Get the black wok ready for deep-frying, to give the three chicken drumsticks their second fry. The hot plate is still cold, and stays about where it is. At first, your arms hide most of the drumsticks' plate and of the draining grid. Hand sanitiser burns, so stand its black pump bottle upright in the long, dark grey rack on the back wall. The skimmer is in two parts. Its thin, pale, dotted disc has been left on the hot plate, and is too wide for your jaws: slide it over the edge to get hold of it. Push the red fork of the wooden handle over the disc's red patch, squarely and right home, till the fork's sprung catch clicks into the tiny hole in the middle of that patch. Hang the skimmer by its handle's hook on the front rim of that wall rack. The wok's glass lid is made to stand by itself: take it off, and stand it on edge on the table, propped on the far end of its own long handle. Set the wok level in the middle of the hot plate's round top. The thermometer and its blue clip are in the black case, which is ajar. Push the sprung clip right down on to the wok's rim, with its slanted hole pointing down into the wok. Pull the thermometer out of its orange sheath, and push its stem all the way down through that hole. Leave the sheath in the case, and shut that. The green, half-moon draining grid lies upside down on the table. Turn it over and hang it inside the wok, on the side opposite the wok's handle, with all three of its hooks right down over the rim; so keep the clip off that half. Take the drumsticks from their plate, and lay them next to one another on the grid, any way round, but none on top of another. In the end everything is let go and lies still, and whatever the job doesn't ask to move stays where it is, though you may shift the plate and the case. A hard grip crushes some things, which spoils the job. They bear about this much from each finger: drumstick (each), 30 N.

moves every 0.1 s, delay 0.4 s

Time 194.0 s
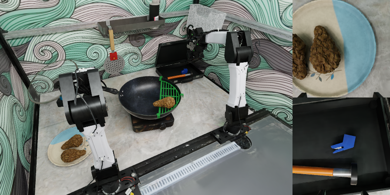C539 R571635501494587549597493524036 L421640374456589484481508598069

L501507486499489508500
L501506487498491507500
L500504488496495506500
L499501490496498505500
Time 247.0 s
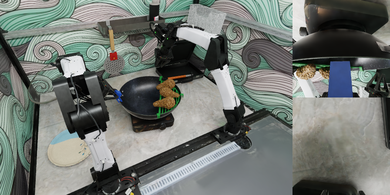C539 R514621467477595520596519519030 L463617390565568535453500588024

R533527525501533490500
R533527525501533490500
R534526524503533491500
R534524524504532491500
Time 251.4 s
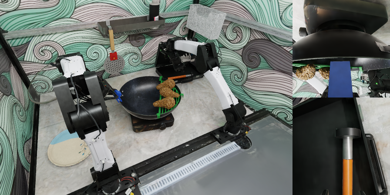C539 R555645501548582530518524405030 L463617390564568535453499588024

R504530505491500500500 L503505505
R504535505493500501500 L504509505
R502531506496499502500 L506510504
R498520505498498503500 L506509503
R498522504498498502500 L506509503
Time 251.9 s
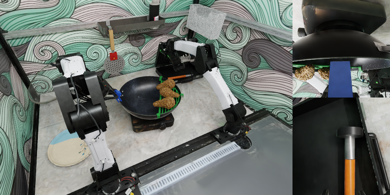C539 R556650503549583528517522404030 L463618391564568536453498588024

R500524502497499501500 L506508504
R502527500496499500500 L507509503
R502523499496499500500 L507510503
R501518499496499501500 L506511503
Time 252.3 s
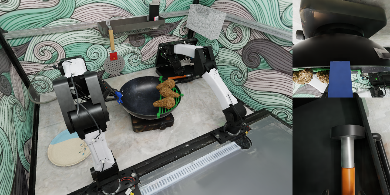C539 R557655505549584525516520403030 L463620391564568536452499588024

R500512500497498501500 L507513503
R499511499497498501500 L508515502
R499511499497498501500 L509516501497501499490
R499511498497499501500 L510517501496501499490
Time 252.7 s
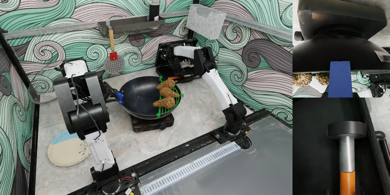C539 R558659505549584525516519403030 L464622392564568537452498588024

R499509498 L509516500496501499490
R500507499 L509514500495501499490
R500505499 L507511499495501498490
R500502500 L506509499495500498490
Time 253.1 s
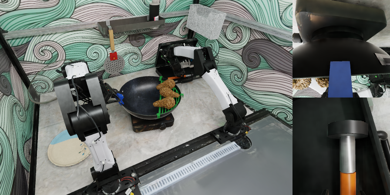C539 R558660505548584524517518403030 L465623392563568538452496587024

L506509499495500498490
L506509499495500498490
L506508499496500498490
R500497501 L505507499496501498490
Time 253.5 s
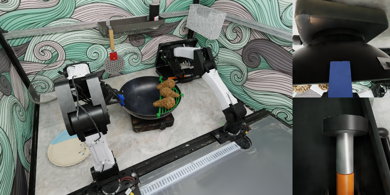C539 R558662505548585523517517403030 L465625392563568537452496588024

R500497501 L504506499497501498490
R500497501 L503506499
R500498501 L501506499
R500498500 L501506499
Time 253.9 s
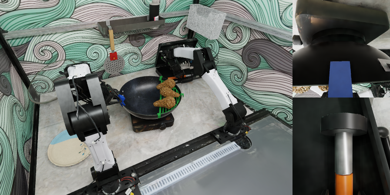C539 R558662505548585523517516403030 L466625392563568537452497588024

L500506498
L500506498
L500506498
L500506499
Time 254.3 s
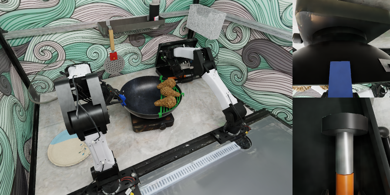C539 R558662505548585523517517403030 L467625392564567537452498588024

L500506499
L500506498
L500506498
R500499500500500500495 L500506498
R500499500500500500495 L500506498
R500499500500500500494 L500506498
R500499500500500500494 L500506498
R500499500500500500494 L500506498
R500499500500500500494 L500506498
R500499500500500500494 L500506498
